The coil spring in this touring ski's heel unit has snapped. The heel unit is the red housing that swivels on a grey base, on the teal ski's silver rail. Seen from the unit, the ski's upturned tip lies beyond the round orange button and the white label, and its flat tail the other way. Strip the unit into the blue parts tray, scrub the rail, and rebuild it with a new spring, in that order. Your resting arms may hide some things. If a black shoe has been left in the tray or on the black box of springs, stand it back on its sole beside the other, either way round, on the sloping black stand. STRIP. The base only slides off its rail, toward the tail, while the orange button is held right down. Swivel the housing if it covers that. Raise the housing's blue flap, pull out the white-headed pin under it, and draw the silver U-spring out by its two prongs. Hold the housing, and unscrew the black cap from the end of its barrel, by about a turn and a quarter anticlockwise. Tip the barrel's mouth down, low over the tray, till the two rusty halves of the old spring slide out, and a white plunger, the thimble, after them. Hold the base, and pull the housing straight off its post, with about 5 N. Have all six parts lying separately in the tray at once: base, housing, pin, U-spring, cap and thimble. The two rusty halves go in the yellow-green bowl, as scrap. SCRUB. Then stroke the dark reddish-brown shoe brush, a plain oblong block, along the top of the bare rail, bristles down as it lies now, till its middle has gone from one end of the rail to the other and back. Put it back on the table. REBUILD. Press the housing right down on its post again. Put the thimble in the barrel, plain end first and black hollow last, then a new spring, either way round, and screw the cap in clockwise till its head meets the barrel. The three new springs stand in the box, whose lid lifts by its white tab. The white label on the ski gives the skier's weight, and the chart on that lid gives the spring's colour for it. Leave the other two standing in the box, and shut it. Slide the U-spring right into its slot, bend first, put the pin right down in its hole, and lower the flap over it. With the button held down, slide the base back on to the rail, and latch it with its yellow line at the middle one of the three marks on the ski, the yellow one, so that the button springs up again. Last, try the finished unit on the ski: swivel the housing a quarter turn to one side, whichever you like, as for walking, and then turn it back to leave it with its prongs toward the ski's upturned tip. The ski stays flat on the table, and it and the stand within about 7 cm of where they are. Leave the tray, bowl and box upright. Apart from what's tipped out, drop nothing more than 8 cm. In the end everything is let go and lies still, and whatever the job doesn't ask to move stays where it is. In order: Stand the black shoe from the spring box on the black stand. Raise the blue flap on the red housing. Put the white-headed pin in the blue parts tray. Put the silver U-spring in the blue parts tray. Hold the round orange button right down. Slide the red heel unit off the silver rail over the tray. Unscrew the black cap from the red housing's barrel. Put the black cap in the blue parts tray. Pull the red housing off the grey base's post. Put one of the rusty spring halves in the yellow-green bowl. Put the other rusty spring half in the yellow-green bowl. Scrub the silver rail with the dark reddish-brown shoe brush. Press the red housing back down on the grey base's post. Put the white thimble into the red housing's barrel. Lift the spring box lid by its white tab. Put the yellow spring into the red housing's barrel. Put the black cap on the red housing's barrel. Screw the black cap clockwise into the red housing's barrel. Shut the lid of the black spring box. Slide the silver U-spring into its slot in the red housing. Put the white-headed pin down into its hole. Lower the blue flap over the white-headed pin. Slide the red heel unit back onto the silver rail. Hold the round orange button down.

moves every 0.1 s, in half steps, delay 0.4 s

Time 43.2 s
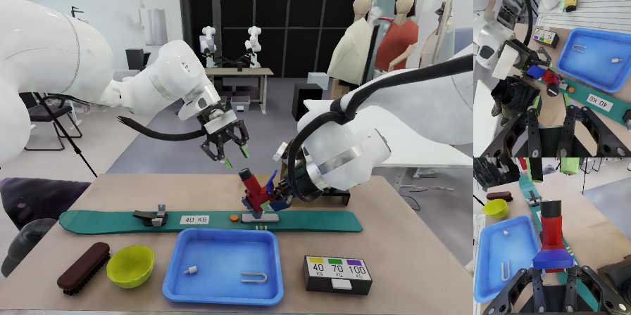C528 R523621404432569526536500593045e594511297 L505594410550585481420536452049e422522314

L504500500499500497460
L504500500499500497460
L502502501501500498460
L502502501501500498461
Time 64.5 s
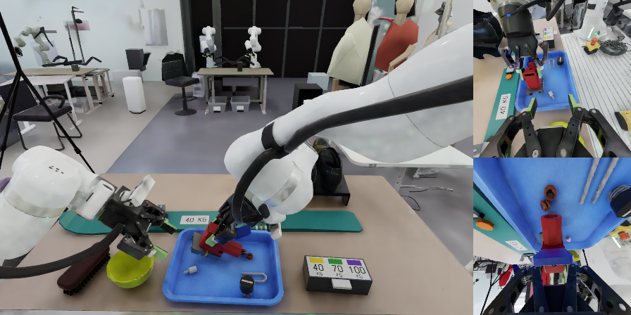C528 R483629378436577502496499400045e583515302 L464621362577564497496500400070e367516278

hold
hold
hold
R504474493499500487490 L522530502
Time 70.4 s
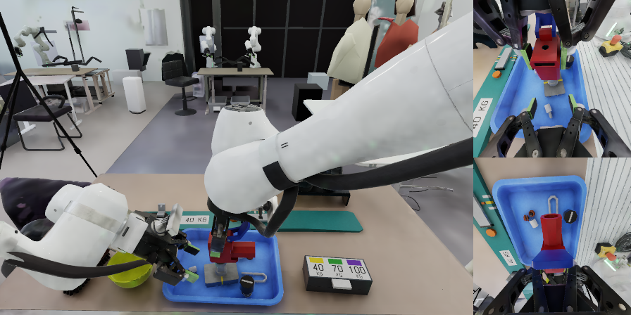C528 R490623363483599500495500400045e585512293 L477637361575565507509499400070e381514296

R441512574 L374422540499504561500e530494412
R435546579 L383426541498504558500e533494448
R439578573 L401432539498504548500
R446580563 L418440535497504541500
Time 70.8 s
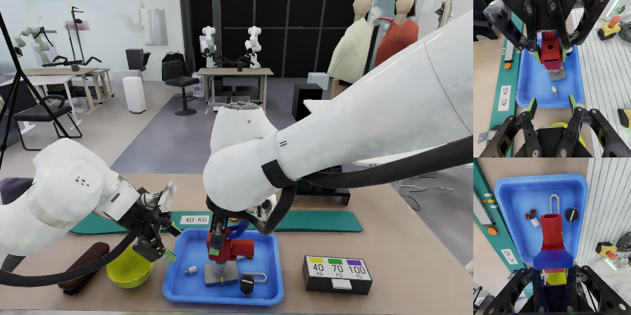C528 R488622365483599501495500400045e583513295 L464624365557582505504503400070e378511277

R471566534 L412440536498504544500
R488550511 L412434536498504544500
R498522499 L449458524498502525500
R500506500 L484486511498498506500
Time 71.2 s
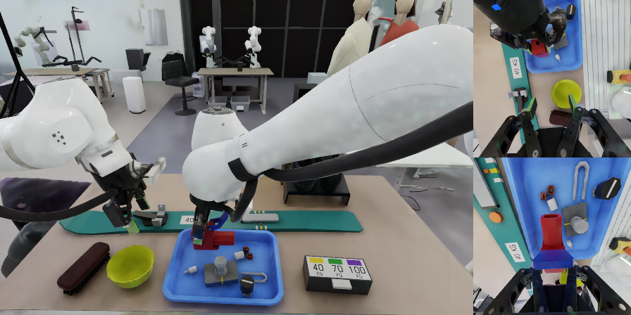C528 R476632380483599500495499400045e573522309 L442611373523597502498502400070e383510266

R499502502501500498517 L500502504
R499504502501500498517 L497496505
R497504501500500500517 L497494505
R499504502500500500512 L495494504
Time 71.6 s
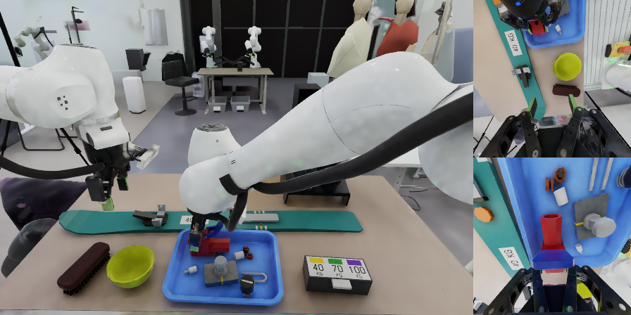C528 R474640382483599500495499400045e569528314 L429601378500600499495499400070e388509268

R500504500 L498496503
hold
hold
hold
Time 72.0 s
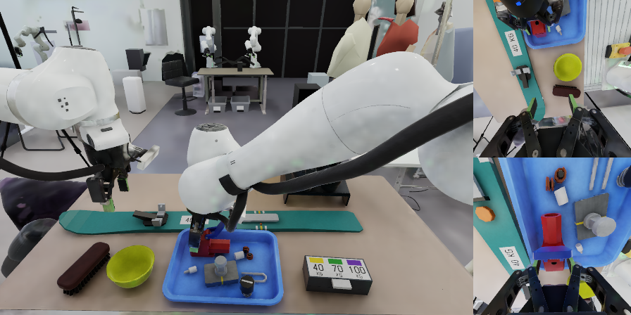C528 R474640382484599500495500400061e569528314 L429602378500600499496499400070e388509268

hold
hold
hold
R500458500
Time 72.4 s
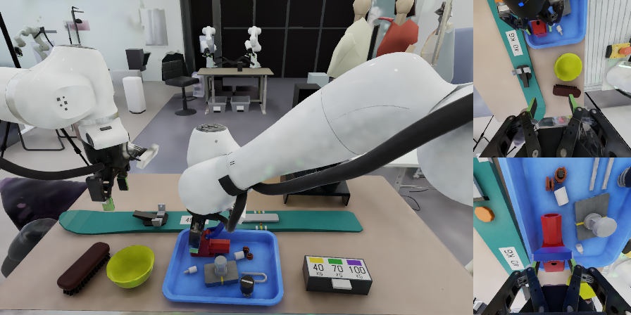C528 R474641382484599500495500400062e569527313 L429601378500600500496500400070e388509268

R500414500
R523390493499494497470
R545404489500488496470
R577444488500486496472
R597464486502484494482
R610476480502482494490 L547486497500508500462
R607480481503482495500 L591474495500516500462
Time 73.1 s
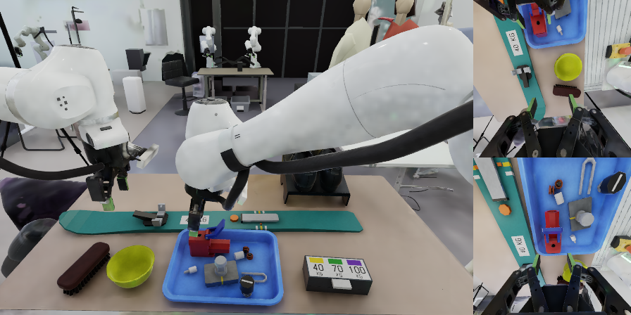C528 R476624382484599501498500400056e573522308 L429601378500600500496500400070e388509268

R609486482500482496500 L623480493499518502464
R611490483500482496500 L614498497499514502473
R610492480500482496500 L610516499500514500481
R608494479503482495500 L614522497501516498490
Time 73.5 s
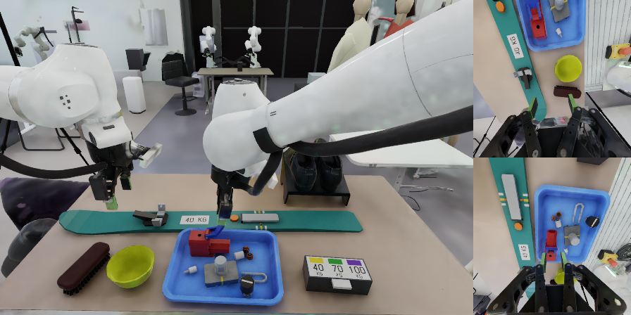C528 R495616380488599500511501401032e583515299 L435600378501600500492500400064e389509270

R608496479503482495500 L611532498501516498500
R609498482502482494500 L608538498500516500500
R611500483502482494500 L605546499500516500500
R611500483502482494500 L604552498500516500500
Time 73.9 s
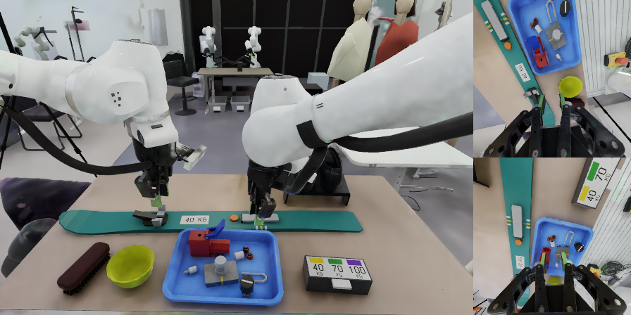C528 R517614377492600500524502403032e593509288 L459600377500600500480500402032e397508278

R612500481502482494500 L598560499501516498500
R612500481502482494500 L595564499499516497500
R609502482500482496500 L591570499499516497500
R610504480499482494500 L588574500500516500500
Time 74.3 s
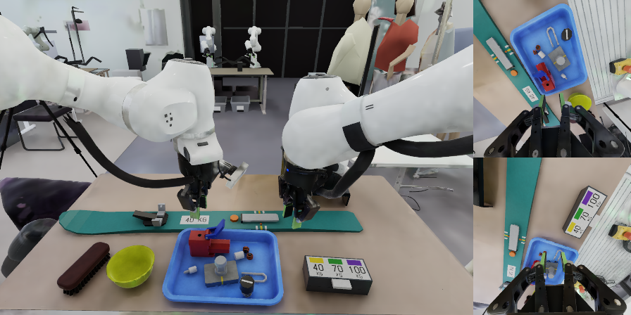C528 R539613374495600500537502407032e601507278 L481609376499600500468500405031e408510287

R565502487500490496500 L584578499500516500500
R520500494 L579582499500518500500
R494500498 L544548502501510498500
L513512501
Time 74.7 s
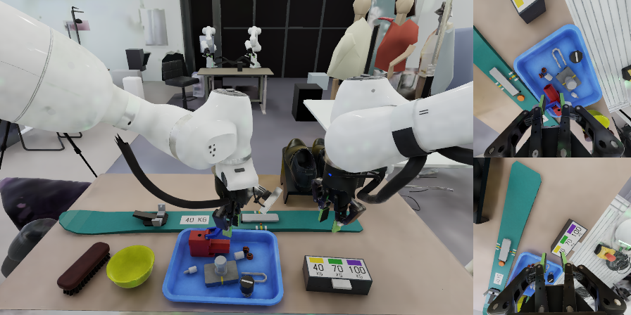C528 R562613371499600500550501413032e607507268 L501623375500600500457500410031e422514296

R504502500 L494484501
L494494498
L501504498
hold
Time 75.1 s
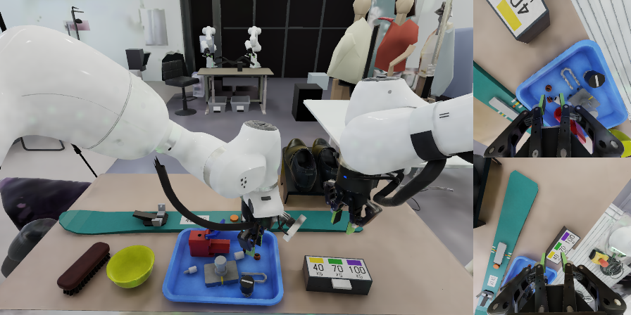C528 R567613370500600500552500415032e609507264 L514637375500600500449500414031e433520303

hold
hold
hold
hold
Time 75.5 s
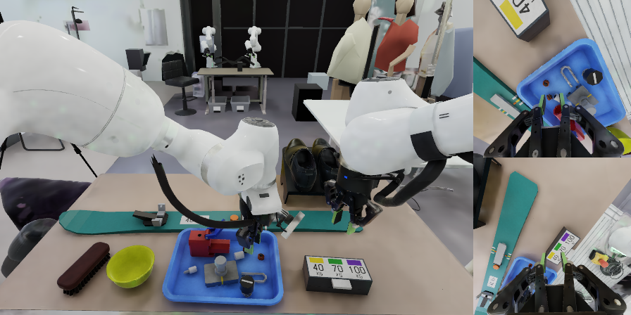C528 R567613370500600500552500415032e609507265 L513636375500600500449500414031e432520303

L512504500500474500500
L522508502500448500500
L530512505500442500500
L530512505499442502500
L520528506499458502500
L515544503501474503500
L508550503500488500500
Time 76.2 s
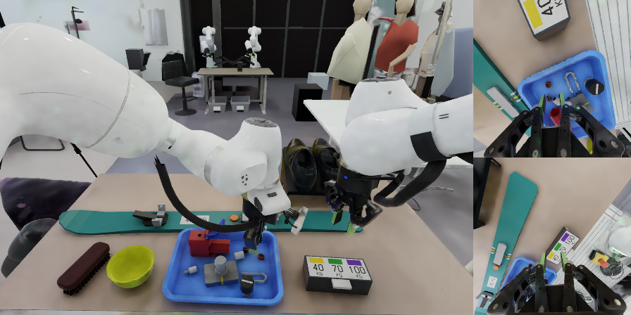C528 R567614370500600500552500415032e609507265 L516636375500600500471500404031e434521303

L503540502
L499518502
L499506502
L501500503502500501468
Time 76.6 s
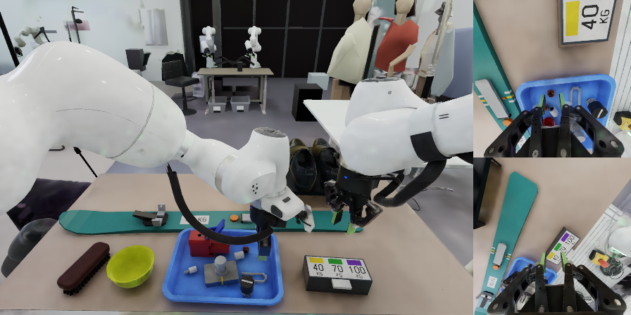C528 R567614370500600500552500415032e609507265 L519643375500600499498499400031e438524305

L501500503502500501468
L501500503502500501470
L501500503500500500479
L501502503500500500482
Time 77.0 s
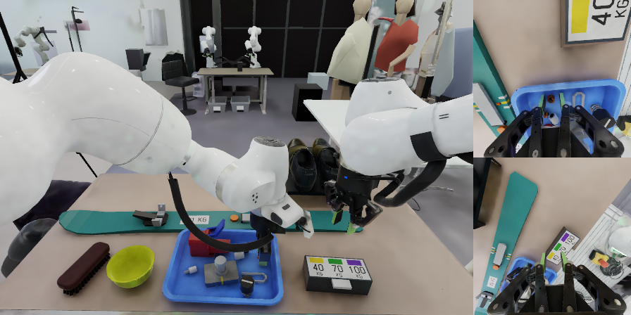C528 R567614370500600500552500415032e609507265 L519647375500600499499499400031e440526306

L500502500500500500482
L500502500500500500482
hold
L500474500
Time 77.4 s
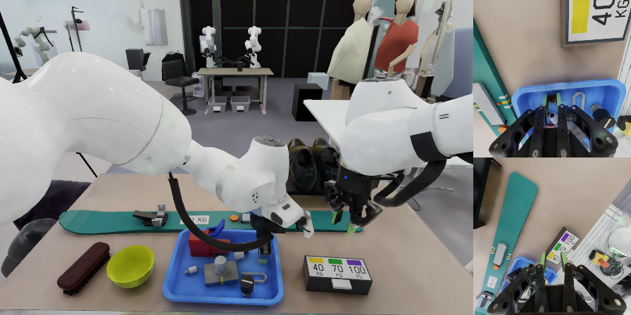C528 R567614370500600500552500415032e609507265 L520647375500600500499500400018e440525306

L498446499
L488408497500498500490
L475394494500494500490
L453402491500494500490
L438414486499496502490
L417434485499496502490
L406446483500494500490
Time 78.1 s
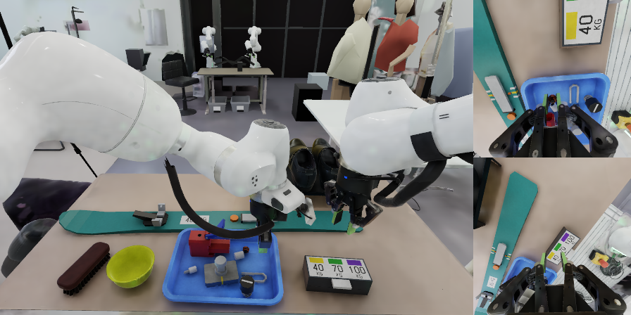C528 R567614370500600500552500415032e609507264 L519634375501600500500500400018e435522303

L396466481
L394476480500496500490
L394490480502494501490
L394498480
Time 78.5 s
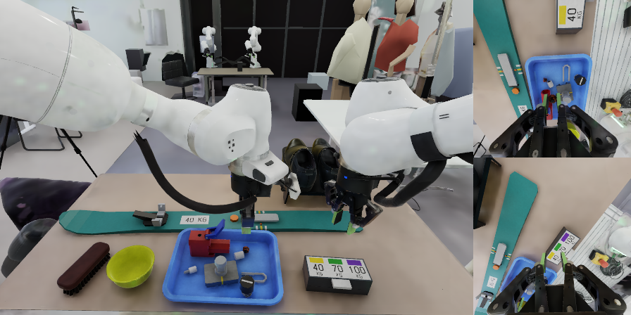C528 R567614370500600500552500415032e609507264 L505617373500600500504500400018e423514295

L393510479501496498490
L393516481501496498490
L395528482500496500490
L400532481500496500490
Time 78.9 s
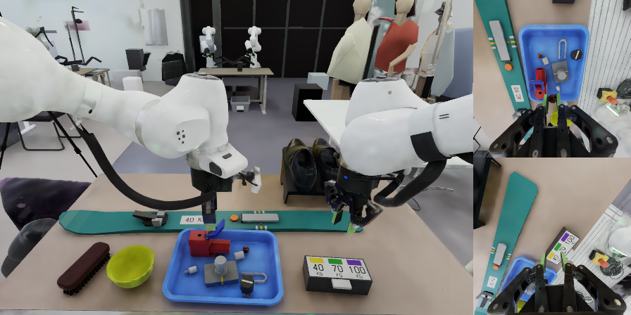C528 R567614370500600500552500415032e609507264 L484613370500600500508500400018e407509286

L404542483501496498490
L405548484503494499490
L414560483
L419566486502496501490
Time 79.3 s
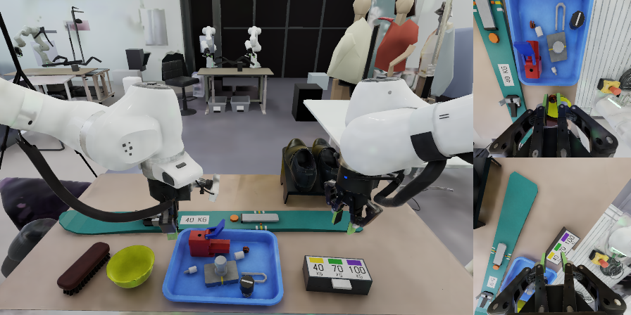C528 R567614370500600500552500415032e609507264 L462617366500600499512499401018e394508277

L454542494
L487512499
L507492500
L499496497
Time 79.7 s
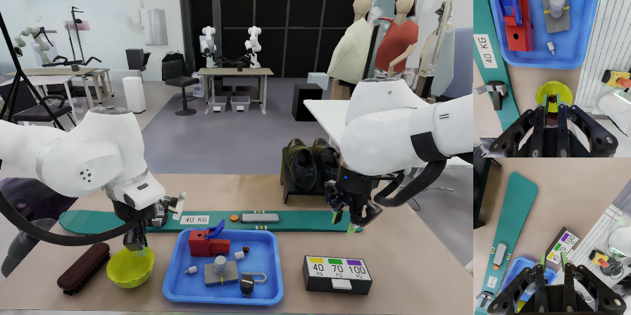C528 R567614370500600500552500415032e609507264 L443628362500600499515500401018e388509271

hold
hold
hold
hold
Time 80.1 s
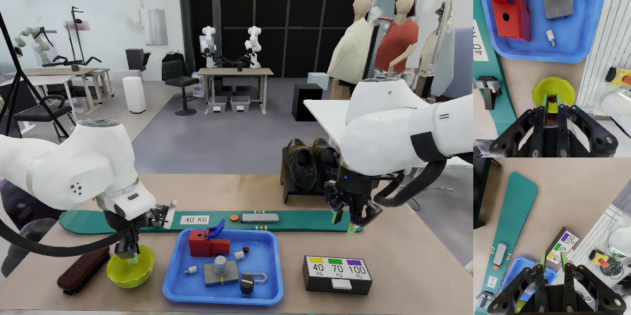C528 R567614370500600500552500415032e609507264 L439631362500600500516500401018e387509271

hold
hold
L500526500
L501554498
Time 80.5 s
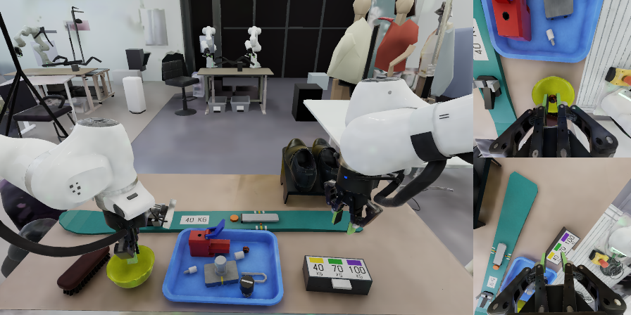C528 R567614370500600500552500415032e609507264 L439631362500600500516500401018e387509271

L503560502
L504544505
L503514502
L503506499
L504502500499500497514
L503502502499500497512
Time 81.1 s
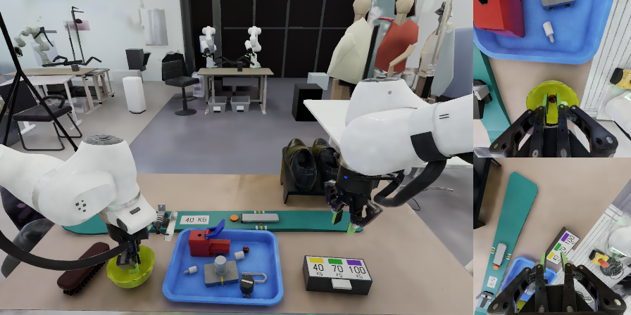C528 R567614370500600500552500415032e609507264 L439640361499600500516500401018e391509276

L502502501501500498512
L502502501500500500506
hold
hold
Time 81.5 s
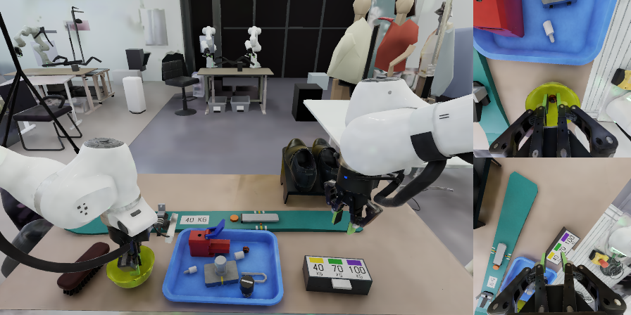C528 R567614370500600500552500415032e609507264 L439641362500600500516500401021e392509277

hold
hold
hold
L500466500
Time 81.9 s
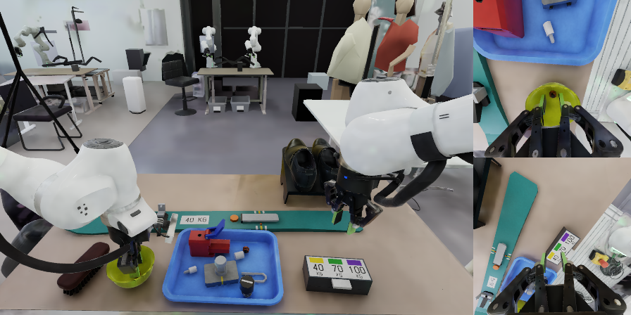C528 R567614370500600500552500415032e609507264 L439642362500600500516500401030e392509277

L500432500
L503398499500494500500
L504392498500486500500
L515394503499484502500
L524394503499484502500
L543400511499484502500
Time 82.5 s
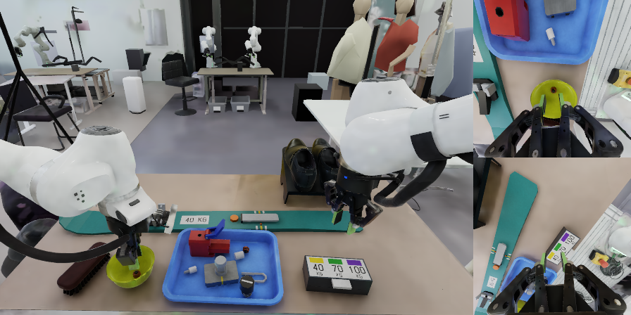C528 R567614370500600500552500415032e609507264 L439633362500600500517500401030e388509273

L555408514500484500500
L575430520500484500500
L587446523499484502500
L601476527499484502500
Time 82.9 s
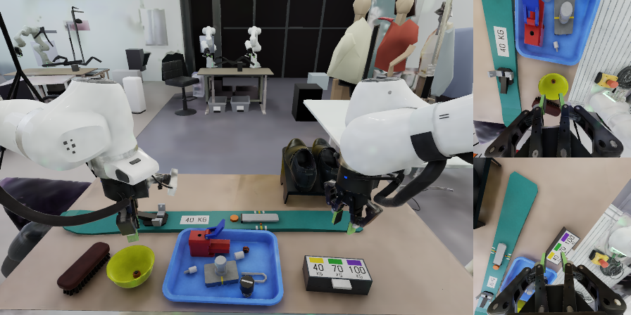C528 R567614370500600500552500415032e609507264 L443610363500600500528500404030e384510265

L605492529499484502500
L602518530500484500500
L601532532500484500500
L594548527500484500500
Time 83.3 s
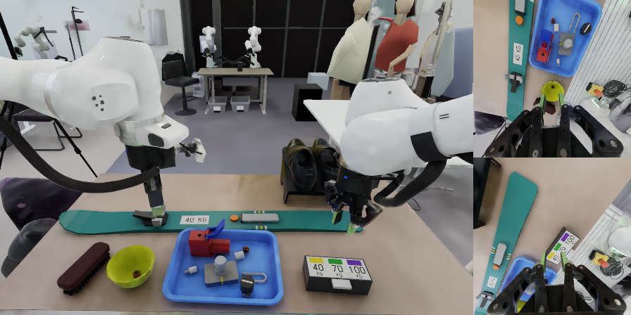C528 R567614370500600500552500415032e609507264 L460597367500600500540500408030e391509271

L591556525500484500500
L582568524501482498500
L578574524501482498500
L570584521500484500500
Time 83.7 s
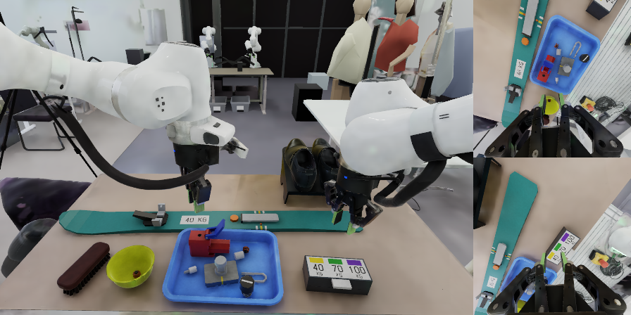C528 R567614370500600500552500415032e609507264 L481601373499600500551500414030e405509283

L566586519500484500500
L557590518501484498500
L551594516501484498500
L528554508498492499500
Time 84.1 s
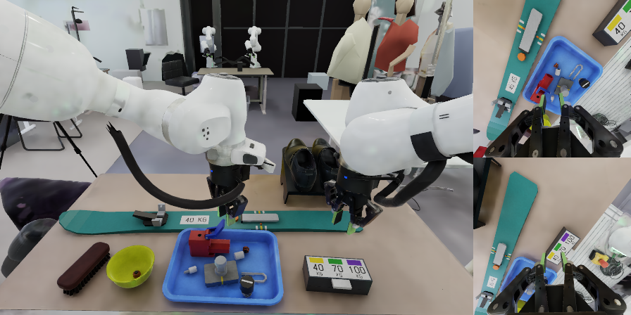C528 R567614370500600500552500415032e609507264 L497616378500600500561500421030e419513295

L509514504
L497484501
L494494498
L500506500
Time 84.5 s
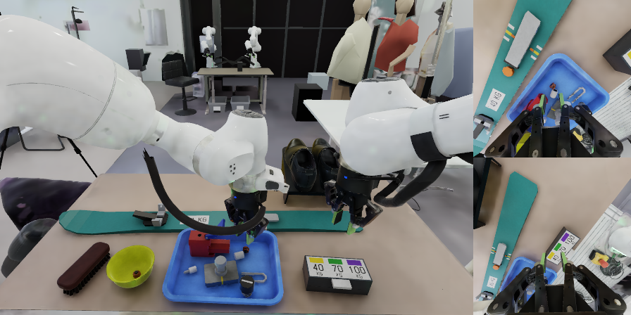C528 R567614370500600500552500415032e609507264 L508635380499600500569500428030e430519304

hold
hold
hold
hold
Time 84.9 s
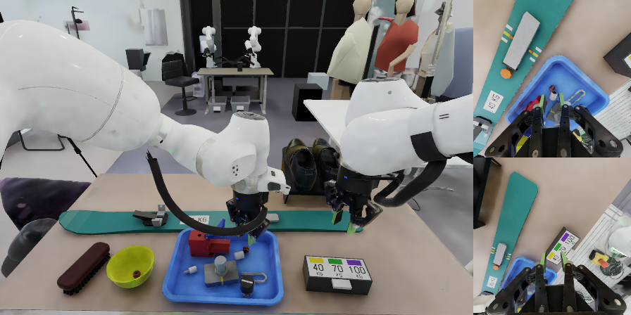C528 R567614370500600500552500415032e609507264 L509635381499600499570500428030e431520305

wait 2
L498530499
L497560498
L500570500
L503552502
L502518501
L500506500
